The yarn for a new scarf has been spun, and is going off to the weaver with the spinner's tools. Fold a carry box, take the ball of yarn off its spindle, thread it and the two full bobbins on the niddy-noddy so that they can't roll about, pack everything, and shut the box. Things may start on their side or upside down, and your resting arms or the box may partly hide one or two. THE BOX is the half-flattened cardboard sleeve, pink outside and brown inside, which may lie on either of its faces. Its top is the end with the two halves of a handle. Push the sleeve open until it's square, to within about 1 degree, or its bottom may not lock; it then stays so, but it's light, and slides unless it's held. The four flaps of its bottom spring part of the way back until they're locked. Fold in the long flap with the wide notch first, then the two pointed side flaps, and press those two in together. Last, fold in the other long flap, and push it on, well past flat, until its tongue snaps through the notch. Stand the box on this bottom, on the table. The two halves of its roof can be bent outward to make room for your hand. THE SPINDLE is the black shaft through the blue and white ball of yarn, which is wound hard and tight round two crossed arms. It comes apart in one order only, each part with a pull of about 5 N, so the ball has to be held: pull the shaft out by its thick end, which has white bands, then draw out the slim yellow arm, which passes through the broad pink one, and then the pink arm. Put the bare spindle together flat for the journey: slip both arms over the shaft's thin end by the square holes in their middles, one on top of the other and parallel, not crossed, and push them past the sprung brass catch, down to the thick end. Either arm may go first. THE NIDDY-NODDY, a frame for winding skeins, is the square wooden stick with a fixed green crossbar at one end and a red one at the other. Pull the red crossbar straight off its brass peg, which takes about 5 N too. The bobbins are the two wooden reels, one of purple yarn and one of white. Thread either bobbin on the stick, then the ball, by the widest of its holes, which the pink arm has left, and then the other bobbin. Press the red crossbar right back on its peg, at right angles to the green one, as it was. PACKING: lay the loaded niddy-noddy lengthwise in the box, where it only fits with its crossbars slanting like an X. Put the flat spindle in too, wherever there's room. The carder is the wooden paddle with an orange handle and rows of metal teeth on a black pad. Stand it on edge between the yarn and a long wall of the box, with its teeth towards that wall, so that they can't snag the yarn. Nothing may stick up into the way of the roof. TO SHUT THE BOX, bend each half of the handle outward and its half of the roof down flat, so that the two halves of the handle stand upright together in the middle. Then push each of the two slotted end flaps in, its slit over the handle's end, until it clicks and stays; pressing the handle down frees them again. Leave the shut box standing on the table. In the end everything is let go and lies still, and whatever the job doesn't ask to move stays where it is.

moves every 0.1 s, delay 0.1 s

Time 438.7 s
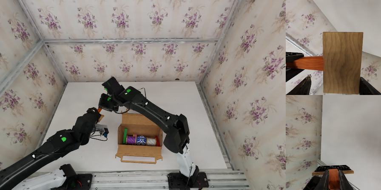C550 R450657363430568522571569510017 L438661355486541590438567459076

R500497500 L497502497
R500497500 L500496480499499498500
R500496500 L504488462499500496500
R514478494502505494490 L501487458498501486500
R527461489504509487490 L490493462496498479500
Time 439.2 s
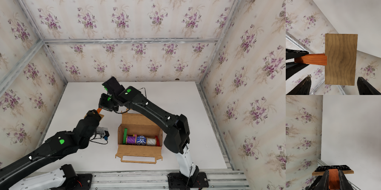C550 R451655362431569521572569510017 L442657347492542591440571462076

R544461483506512481490 L480505470493497472500
R556482478506515474490 L484511472491499467500
R569524476503517464490 L493513480492502474500
R577536478504519461490 L499516488493502485500
R584528480509519462490 L506520495493503495500
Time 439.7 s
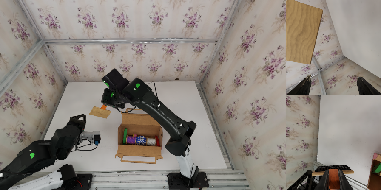C550 R468640353450578537585551508017 L434653338505544590471587459076

R588517483513518465490 L506519497494503500500
R585515488517516467490 L504516498495502501500
R582520491518515468490 L503514499496502501500
R575535495518514470490 L503512499496501501500
R568545497518512472490 L502507499
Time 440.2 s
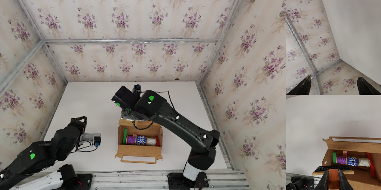C550 R499645343485583554599517501017 L435657337506548588471585456076

R547537503515509479490 L501502500
R526521508513507487490
R509506512511506494490
R504505510508505495490
R504505507506504495490
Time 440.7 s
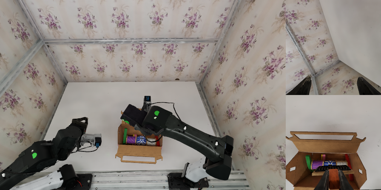C550 R510653342499578563600503498017 L436658337507549587471584455076

R505505506505504495490
R505506505504503494490
R506506504504503494490
R505506504503503495490
R503504503502502496490
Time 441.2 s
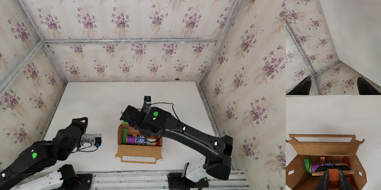C550 R511654342502576565600500496017 L436658337507549587471584454076

R502503503501502498490
R500503501
R499504500
R499504500
R499503500
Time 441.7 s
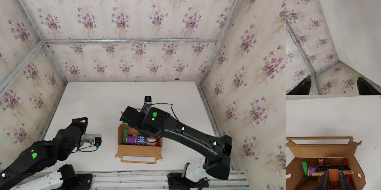C550 R512654343505574567600499494016 L436658337507549587471584454076

R500502499
hold
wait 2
R500511503500500499490
R499521507502501498490
R498528510503501499490
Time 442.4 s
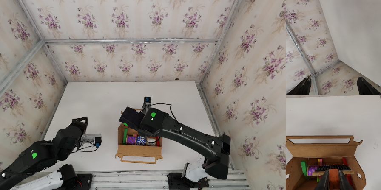C550 R512658343507575565600496494016 L436658337507549587471584454076

R496526513505501501490
R495524512505501503490
R495523511505501504490
R496524510505501504490
R496525509504501505490
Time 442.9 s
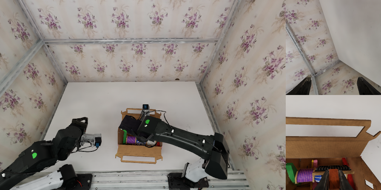C550 R512673344510575566599492493016 L436658337507549587471584455076

R496525508504501505490
R496524508504500505490
R495524508504500505490
R495522508504500505490
R494515508504500505490
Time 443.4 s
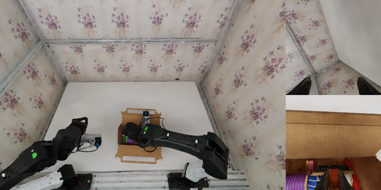C550 R513687344510574566599493493016 L436658337507549587471584455076

R494512509503500504490
R495511509502500504490
R496511508
R497510506500500502490
R496508506
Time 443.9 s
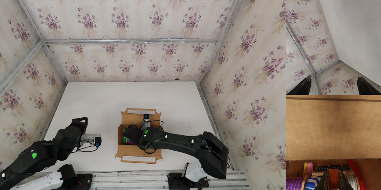C550 R512692345508574567600495493016 L436658337506549587471584455076

R497508505
R498509505498500501490
R498510504
R498510504497500501490
R497507502497499502490
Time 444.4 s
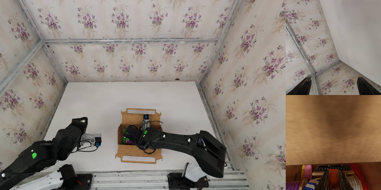C550 R512695346509574567600495492016 L436658337506549587471584455076

R497505502498499502490
R497503501498499502490
R498503501
R498503501
R498503501
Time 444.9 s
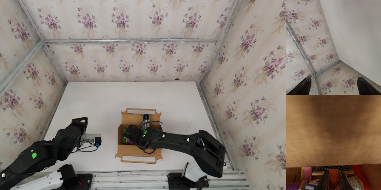C550 R512696347509574566600496492016 L436658337506549587471584455076

R498502501
R499502500
R499502499
R499502499
R499502498
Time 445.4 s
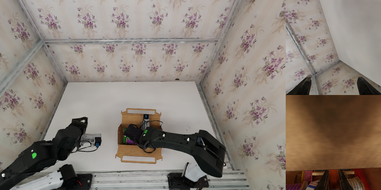C550 R512696347508575566600497492016 L436658337506549587471584455076

R499502498
R500502499
R500502499
R500502499
R500501498
R500501499
R500501499499499500517
R500501499499499500517
R500501499499500500514
R501497502
R501495503503501500500
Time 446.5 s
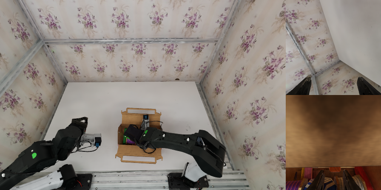C550 R511698346506577563600497494032 L436658337506549587471584455076

R501495503503501500500
R501484503504501500500 L517500495501505496460
R501473502505501500500 L534499491501509491460
R500457502506501500500 L548499485501512487477
R499442502507501501500 L552499483499511484500
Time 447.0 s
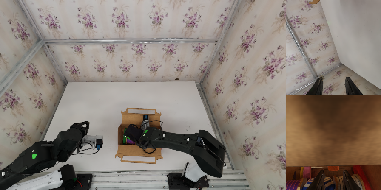C550 R512695346508577563600495493032 L443657334517548586470586458036

R501432501507499502500 L551499479498509483500
R505430499506497501500 L549498475498509482500
R510439499505489501500 L547497469497509480500
R512447500505482502500 L544495466496509479500
R513456502504473503500 L540498463495508480500
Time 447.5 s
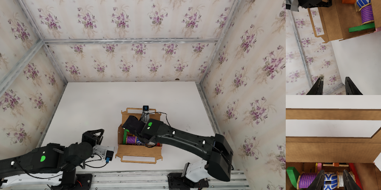C550 R511673347499573568600501501032 L463657322543545579478589461036

R510460505503467505500 L537500461494508481500
R505465505502461506500 L534505461493508483500
R498466504502456508500 L531509462492507484500
R493468502503451509500 L527517464492507486500
R490468501503448511500 L525524465492507487500
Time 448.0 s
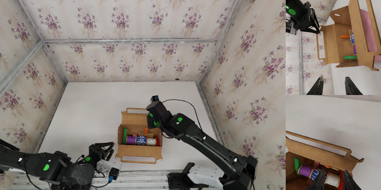C550 R521660352471573562594509533032 L477657306563540567489589457036

R486470500505447512500 L521529467493506489500
R483469500506446514500 L519529469492506489500
R482477500507447514500 L515525474493505490500
R484484500506448514500 L511521479494504491500
R487489499506449515500 L507513487495502493500
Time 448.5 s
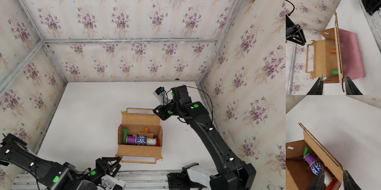C550 R524657359438569537565519573032 L483667295572539557492587452036

R489489500507449516500 L504508492497500495500
R492490499507450517500 L502506497498499497500
R494491498506452518500 L501508497
R494488491505465516500 L500509498
R493485484504478513500 L500510498
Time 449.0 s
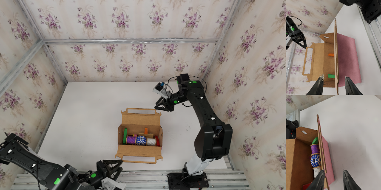C550 R524660367419559500516523596032 L485667293575536556496586449036

R493483478503488510500 L499509499
R493483483501493507500 L499505499
R493484489501496507500
R493484492501498507500
R495487494500499506500
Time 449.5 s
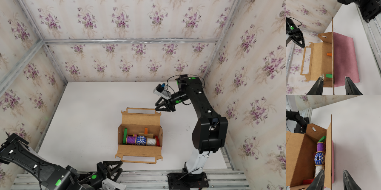C550 R523658363417555492505522597032 L484669293574537556496586449036

R496489496501500504500
R498491497
R499494499
R500497500
hold
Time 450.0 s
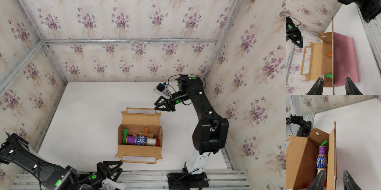C550 R522655362415552493504520598032 L484669293574537556496586449036

R500502501
R500502501
R501502501
R500502501
R500502501
R500502501
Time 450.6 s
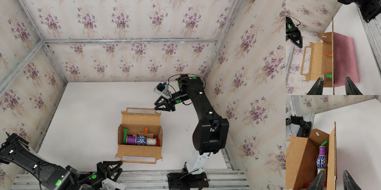C550 R522655362415552493505521598032 L484669293574537556496586449036

R501502500
R501502500
R501502500
R500502500
R501502500
R501502500
R501502500
R490508500499499500500 L512503505501500500500
R481513501 L521505508502499499500
R476516501498499501500 L527505509503500498500
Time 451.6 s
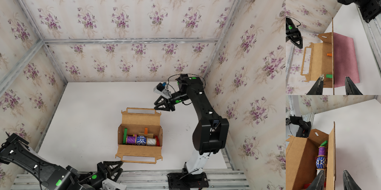C550 R520657362415552492504521598032 L486669294573536557496587450036

R482510502 L521502505502501497500
R487506504 L519499504500503496500
R488504503 L517494505499502495500
R486505501 L517498506499502497500
R489503501 L513500503499502498500
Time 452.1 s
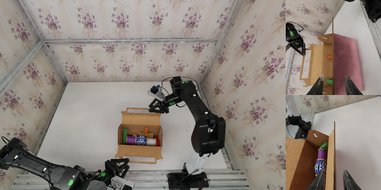C550 R514661361415551491503523597032 L492672297573535559497588452036

R492503502 L511500502499503498500
R493503502 L510499503499502498500
R492504500 L511501505
R491504500 L511502505
R491504500 L511501505
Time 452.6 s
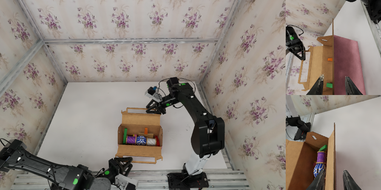C550 R511663361414551491503523597032 L495673299573535559497588452036

R493503501 L509500504499502498500
R496502501 L507499502
R498501501 L505499500
L504499500
L504499500
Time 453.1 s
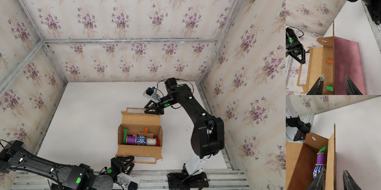C550 R509663361414550491504523597032 L497673299573534559498588452036

L503500501
L503500500
hold
hold
hold
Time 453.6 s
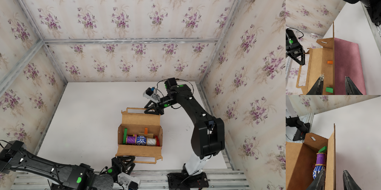C550 R509664361414551492504523597032 L498673299574534557498587451036

hold
hold
R500500500499500500468 L499500501500500500463
R500500500499500500468 L499500501500500500463
R500500500499500500487 L499500501500500500484
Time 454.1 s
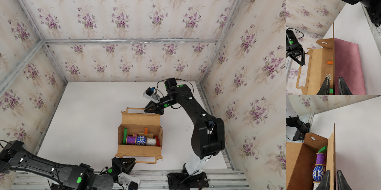C550 R509664361414551492504523597002 L498673299575534557498587451002

hold
hold
hold
R500497495 L499493506495500501498
R500494489 L500485512489500501498
R499493483 L500479518484500501498
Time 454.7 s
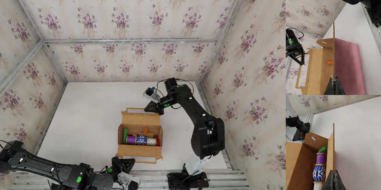C550 R509663361414551492504522597003 L498672301575536556498586448002

R499493478 L500478520482501502498
R499496477 L499484520480501502498
R499498478 L499488520479501502498
R499501478 L499492520477501502498
R499503479 L499495521477501502498
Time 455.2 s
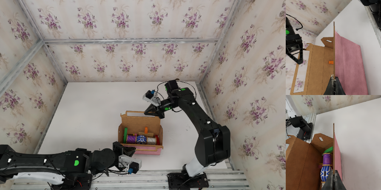C550 R509661353414551492504522597003 L498664312574547547498573432002

R499505479498500500498 L499499521476501502498
R499507480 L499502521476501502498
R499509481 L499506521476501502498
R499511481 L500508520475501502498
R500508488 L499507510481501501498
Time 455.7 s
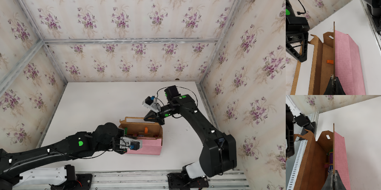C550 R508664345415551492504523597003 L499664324574558534497553415002

R500509489 L499508507482501501498
R500510490 L499509505483501501498
R500512489 L499511508482500502498
R500508493499500501498 L499508503485500502498
R500507494 L499507500487500502498
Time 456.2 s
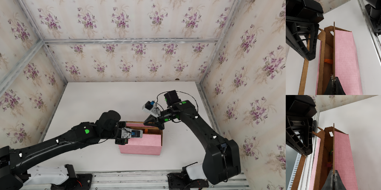C550 R508667342414551492504523597003 L499667330574563524496539408002

R500507494 L498506499488500501498
R500508493 L499508500487500502498
R500508494 L499508501487500502498
R500508494 L499508500487499502498
R500508494 L498508500487499501498
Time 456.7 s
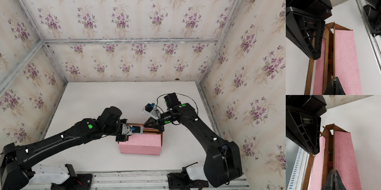C550 R508669340414551492505524597003 L499669332574565518496532405002

R500506495 L498506499489499501498
R500504496 L499504497490499501498
R500503497 L499501496492499501498
R501502497 L499500495493499501498
R500502497 L499500495493499501498
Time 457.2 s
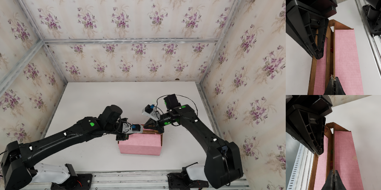C550 R508670340414551492505524597003 L499671333574566516496528404002

R500502497 L499500495493499501498
R501502497 L499500496494499501498
R501501498 L499501496495500501498
L499502497496500501498
L499502498
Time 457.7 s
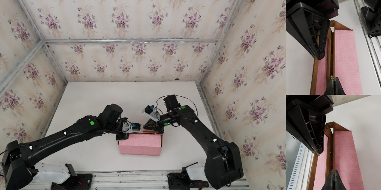C550 R508671339414551491504524597003 L499670332573567513496524403002

L499502498
L499502498
L499503498
L499503498
L499503498
L499503498
L499503498
L499503499
L499502499
L499502499
L499502499
L499502499
L499502499
L499502499
hold
R500500500499500500520 L500502499500500501520
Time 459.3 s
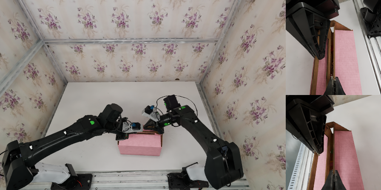C550 R508671339414551491504524597003 L499670332573567513496522403002

R500500500499500500520 L500501499500500500520
R500500501500500500515 L500501501501500500515
R499499502 L504495506505500498500
R499499502 L506492507506500497500
R499499502 L506492507506500497500
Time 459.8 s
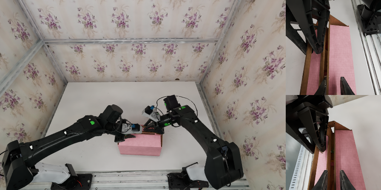C550 R508671338414551490504526597021 L497673330571570509496517402021

R510492503 L495483506506500497500
R521485504 L484475505505500497500
R517468504502498494500 L473462506501502498511
R506455501503494487500 L466448505498505498511
R494453492504493479500 L460445504493508496506
